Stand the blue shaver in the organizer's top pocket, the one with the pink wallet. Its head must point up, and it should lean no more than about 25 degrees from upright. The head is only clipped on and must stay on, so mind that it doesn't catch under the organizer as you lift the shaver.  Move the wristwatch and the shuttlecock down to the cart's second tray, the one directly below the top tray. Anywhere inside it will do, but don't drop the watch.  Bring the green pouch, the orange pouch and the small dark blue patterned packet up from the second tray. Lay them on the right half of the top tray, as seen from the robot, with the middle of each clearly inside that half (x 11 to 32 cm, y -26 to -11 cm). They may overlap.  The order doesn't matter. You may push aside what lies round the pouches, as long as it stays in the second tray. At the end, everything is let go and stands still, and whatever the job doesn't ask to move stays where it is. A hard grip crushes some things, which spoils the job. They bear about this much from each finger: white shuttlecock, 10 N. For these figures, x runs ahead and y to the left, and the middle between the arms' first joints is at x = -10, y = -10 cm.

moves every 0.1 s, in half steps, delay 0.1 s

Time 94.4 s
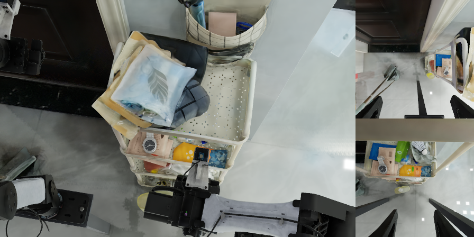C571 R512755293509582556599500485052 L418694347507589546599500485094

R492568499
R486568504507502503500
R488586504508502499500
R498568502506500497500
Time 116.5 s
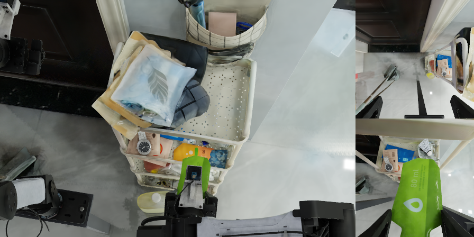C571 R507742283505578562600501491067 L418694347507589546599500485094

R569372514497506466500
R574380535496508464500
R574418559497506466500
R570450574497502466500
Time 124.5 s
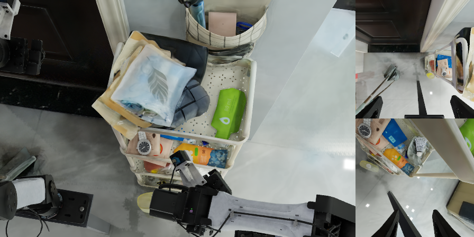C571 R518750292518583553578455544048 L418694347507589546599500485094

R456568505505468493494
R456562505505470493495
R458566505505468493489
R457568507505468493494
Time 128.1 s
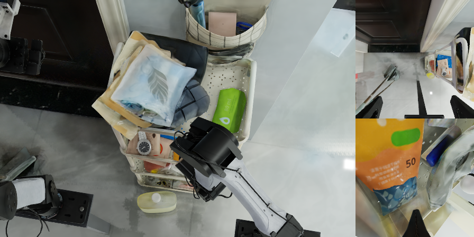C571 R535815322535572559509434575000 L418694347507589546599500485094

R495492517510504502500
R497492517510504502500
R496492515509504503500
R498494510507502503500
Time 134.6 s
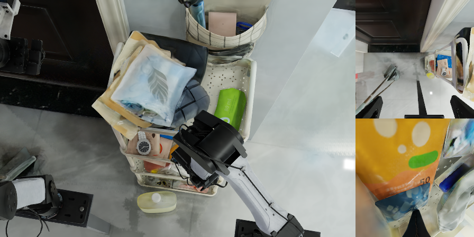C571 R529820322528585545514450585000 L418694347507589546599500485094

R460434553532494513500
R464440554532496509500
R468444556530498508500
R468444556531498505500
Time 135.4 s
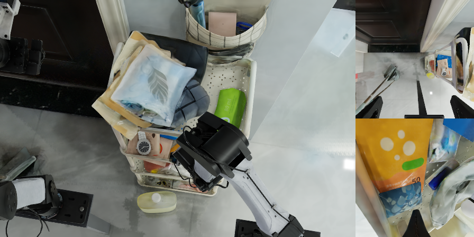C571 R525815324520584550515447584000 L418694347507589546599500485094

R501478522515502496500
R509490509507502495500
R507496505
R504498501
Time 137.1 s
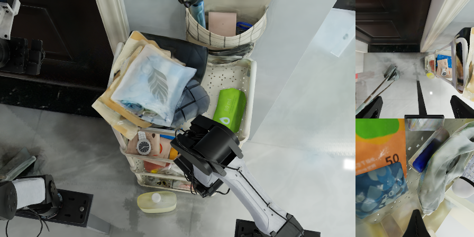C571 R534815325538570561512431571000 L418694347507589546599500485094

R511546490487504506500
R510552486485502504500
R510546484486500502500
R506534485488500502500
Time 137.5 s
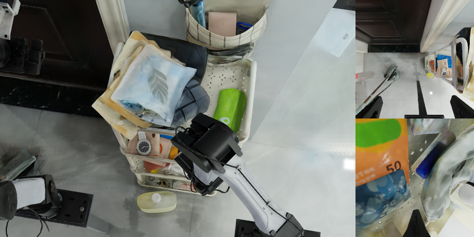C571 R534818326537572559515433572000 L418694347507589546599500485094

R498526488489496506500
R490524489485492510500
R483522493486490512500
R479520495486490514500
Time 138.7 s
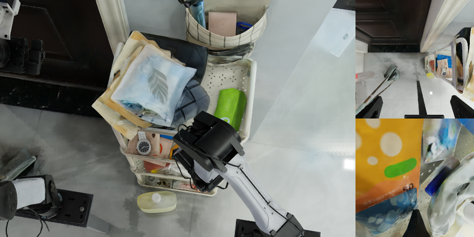C571 R528820326525580555516440579000 L418694347507589546599500485094

R487506496491498505500
R491508497492498503500
R493508497494498503500
R493506497494498503500
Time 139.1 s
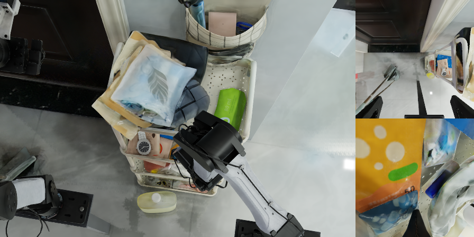C571 R527820326523581554516442580000 L418694347507589546599500485094

R493506497494498503500
R493506497494500503500
R495506497
R496504499
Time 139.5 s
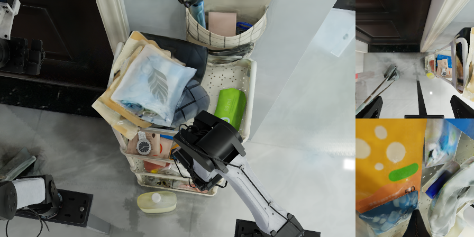C571 R527820326524581553516443580000 L418694347507589546599500485094

R495504497
R496504499
R496504499
R496504499
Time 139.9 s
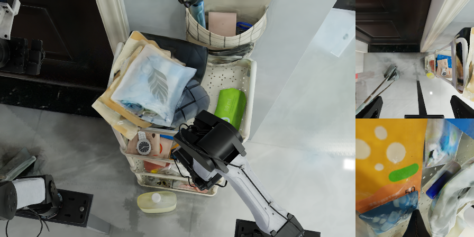C571 R527820326524582553516443581000 L418694347507589546599500485094

R498504498
R498504498
R498502498
R498502498
R498502498
R509494495500500500500
R521484491501502496500
R531488489503504491500
R535490490504504489500
R541494494508506485500
R540494496508506485500
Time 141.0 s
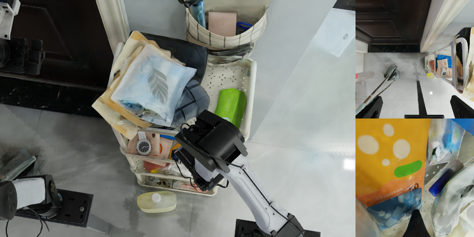C571 R527820325522583551517445582000 L418694347507589546599500485094

R536494498508506485500
R536494498508506485500
R536500496508506485500
R536506494506506485500
R536506494506506485500
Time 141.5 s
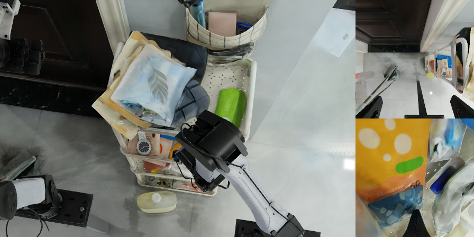C571 R528820324522583551518445582000 L418694347507589546599500485094

R535510492505506483500
R535516490503504483500
R535516490503504483500
R533514489502504486500
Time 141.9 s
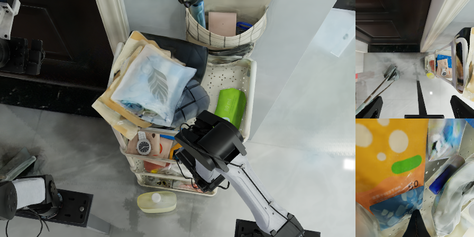C571 R528821325523582553518443580000 L418694347507589546599500485094

R532514485500502486500
R532514485498502486500
R530514485498502486500
R530514483498502486500
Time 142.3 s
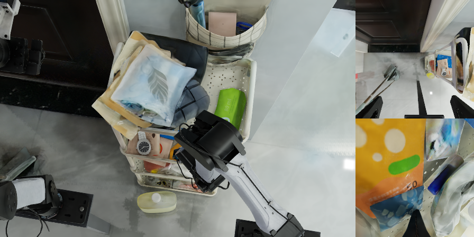C571 R529821326524581554519442579000 L418694347507589546599500485094

R528512484496502486500
R527512482494500487500
R525512482494500489500
R524512482494500489500
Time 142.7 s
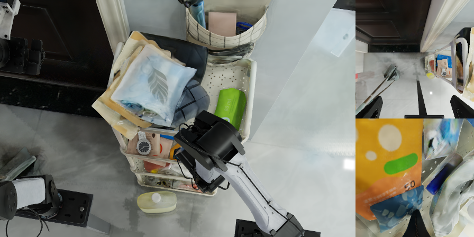C571 R529821326525580555518441578000 L418694347507589546599500485094

R524512482494500489500
R524510482494500489500
R522510482495500491500
R521510480493500491500
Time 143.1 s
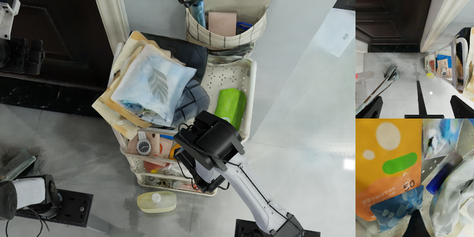C571 R530821326525579555518440578000 L418694347507589546599500485094

R521512480493500491500
R521510480493500491500
R521510480493500491500
R521510480493500491500
R521510480493500491500
R521510480493500491500
R518510483493500493500
R516510483493500493500
R516510483493500493500
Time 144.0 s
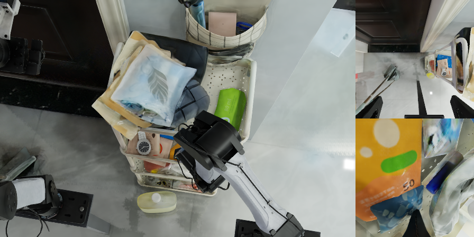C571 R530821326526579555518440578000 L418694347507589546599500485094

R516510483493500493500
R518510483493500493500
R515510481493500493500
R515510481493500493500
R515510481493500493500
R515510481493500493500
R515510481493500493500
R514498486495498495500
R513484490499498494500
R491468497500494498500
R474452504500492500500
R457444513503492504500
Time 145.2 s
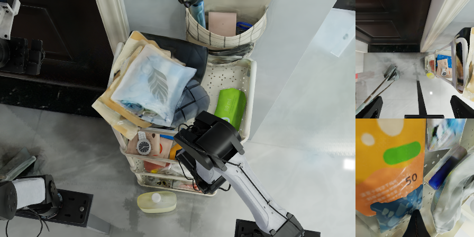C571 R531821325527580554517441579000 L418694347507589546599500485094

R441436525507490509500
R453446526521528533500
R468458525531568556500
R479468523538600575500
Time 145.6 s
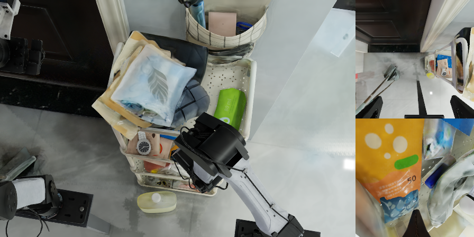C571 R527817324524582552523444579000 L418694347507589546599500485094

R482468525544616584500
R478466528548622590500
R478466530551626593500
R477464532551630595500
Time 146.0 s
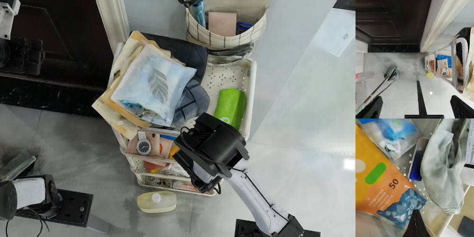C571 R528817323523583550575452545000 L418694347507589546599500485094

R477464532551630595500
R449468534538594575500
R421470539526558553500
R399470542518528536500
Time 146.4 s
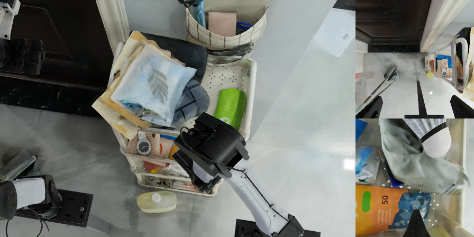C571 R526817324522584550598480490000 L418694347507589546599500485094

R400470536512512526500
R423474526507506517500
R442476519504504512500
R450476520505502509500
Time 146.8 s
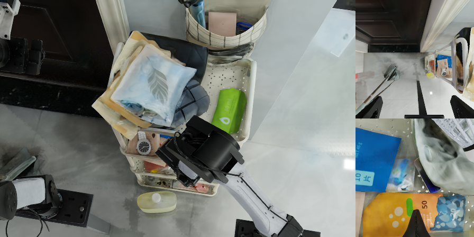C571 R513817327514585550598494484000 L418694347507589546599500485094

R463476520507502507500
R465476520509502505500
R467476519509502505500
R465476522511500504500
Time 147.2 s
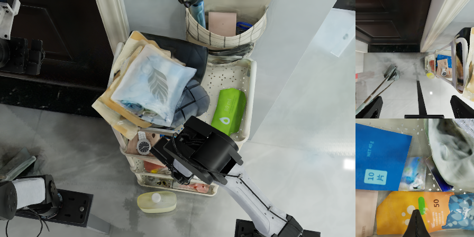C571 R508817327512587548598496483000 L418694347507589546599500485094

R467478519511500504500
R469480519511500504500
R469482519509500505500
R473482518509500505500
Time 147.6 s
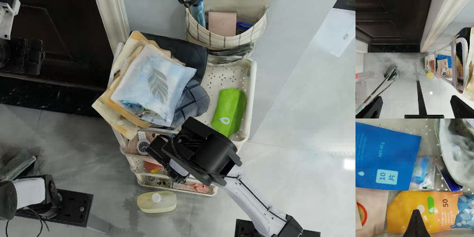C571 R505816328510587548599498484000 L418694347507589546599500485094

R478482518510500502500
R484482517510500502500
R486480516512502500500
R487480518512502502500
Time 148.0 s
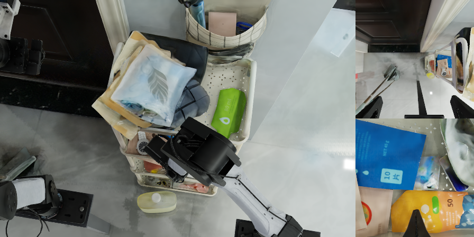C571 R503817328509588547599498484000 L418694347507589546599500485094

R487480518512502502500
R489480520512502500500
R491480520512502500500
R491482518510502500500
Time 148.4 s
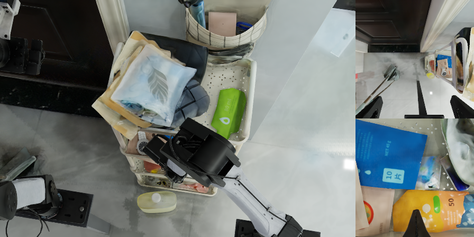C571 R503816328509587548599498484000 L418694347507589546599500485094

R494486511506500501500
R495490509
R495490507
R495492505
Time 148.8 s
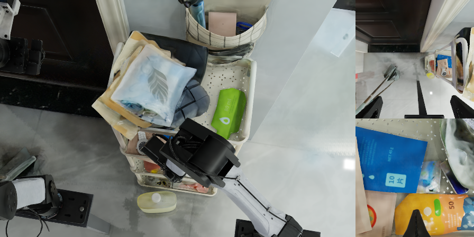C571 R502815329510586550599498483000 L418694347507589546599500485094

R495492505
R497494505
R496494503
hold
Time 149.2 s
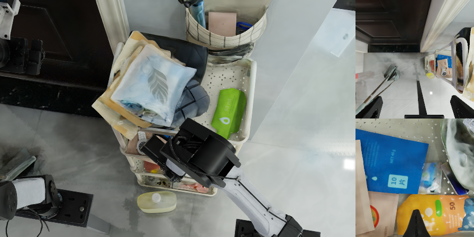C571 R502815330509585551599499483000 L418694347507589546599500485094

hold
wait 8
R502514498492500501500
R502524498486500502500
R501524496486500502500
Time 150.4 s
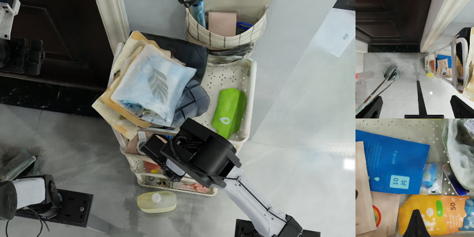C571 R501814330509586551599500484000 L418694347507589546599500485094

R505532493484500502500
R512540486484500499500
R515544481484500499500
R515544481485500496500
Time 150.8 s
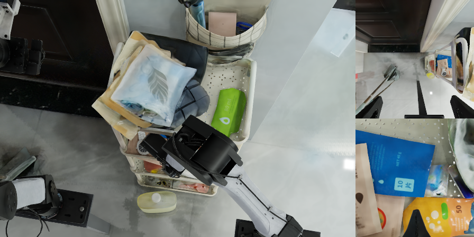C571 R500815332506588548599502484000 L418694347507589546599500485094

R519544477485498494500
R519544477487498494500
R519544477487500494500
R521542477489500496500
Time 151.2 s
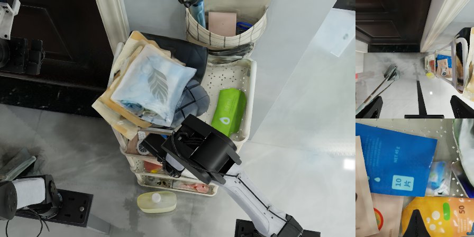C571 R500817331506589545599502484000 L418694347507589546599500485094

R519538479489500496500
R517532481491500495500
R516530483491500495500
R518530483491500495500
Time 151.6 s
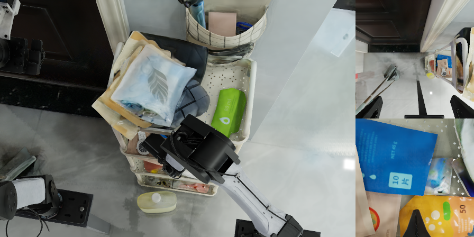C571 R500818330506590544599501484000 L418694347507589546599500485094

R518530483491500495500
R518530483491500495500
R516526485493502497500
R509514493
R509512493
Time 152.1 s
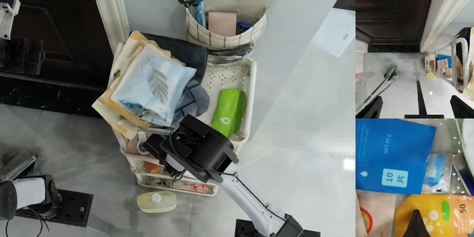C571 R501821329507590542599500484000 L418694347507589546599500485094

R507512493
R507512493
R507512493
R507512493
R507510493
R507510493
R507510493
R507510493
R507510493
R509508503504500497500
R510506513512502496500
R512504524520502497500
R513504532528502496500
R516504536531502493500
R518506536533500493500
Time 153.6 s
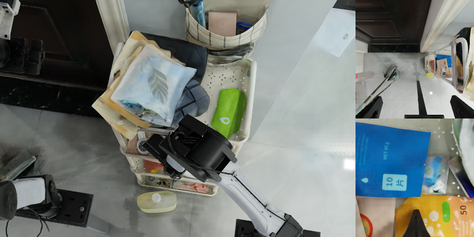C571 R501820333508586551599501483000 L418694347507589546599500485094

R521506533533500491500
R521508533531500489500
R522510527527500490500
R520508525523498490500
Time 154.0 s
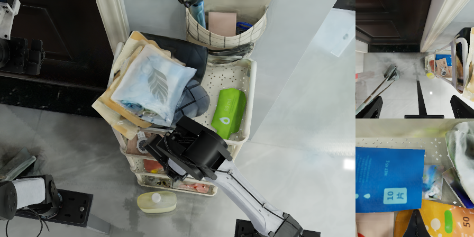C571 R502820340510575566598502483000 L418694347507589546599500485094

R518508513513498492500
R515510504503498493500
R514510498
R514510496497500494500
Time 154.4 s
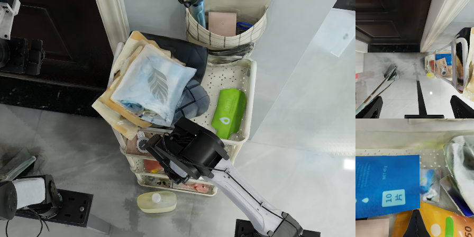C571 R503820343511568572599502484000 L418694347507589546599500485094

R512498496
R508486497497498496500
R508474499
R508464501
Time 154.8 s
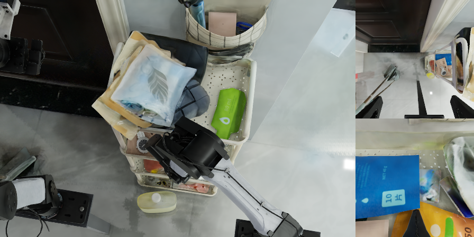C571 R503820343511568572599501484000 L418694347507589546599500485094

R505454505
R495446509
R486446512
R478448518507500507500
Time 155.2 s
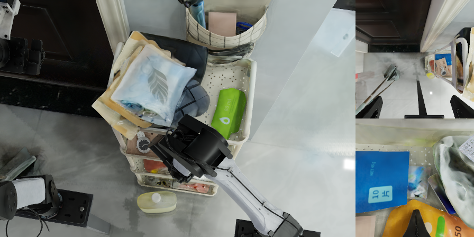C571 R507819341514571569599496484000 L418694347507589546599500485094

R471452507502500510500
R466458491496500511500
R460458480490500512500
R458460476490502514500
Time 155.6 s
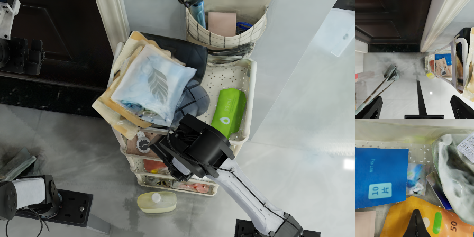C571 R507819339514574565599495484000 L418694347507589546599500485094

R458464474490502514500
R460466478492502511500
R463464486494502511500
R463460498500502512500
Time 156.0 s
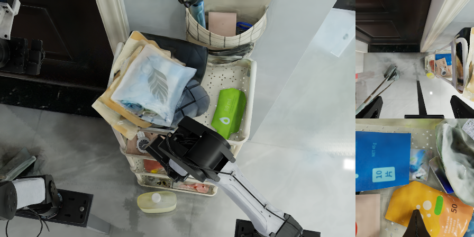C571 R506819334514581558599494485000 L418694347507589546599500485094

R460458502502502514500
R456456503502502514500
R454458501502500514500
R452456501502500514500
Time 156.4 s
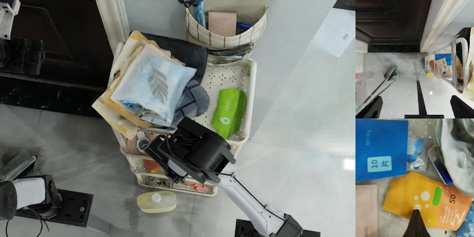C571 R506820331514584553598493484000 L418694347507589546599500485094

R455456507504500514500
R459458510506500513500
R461458512508500513500
R462458514510500513500
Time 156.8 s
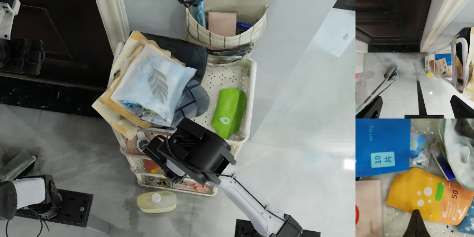C571 R505819330514585551598494484000 L418694347507589546599500485094

R464458514510500511500
R462458514510500511500
R466462513510500511500
R478474514507500507500
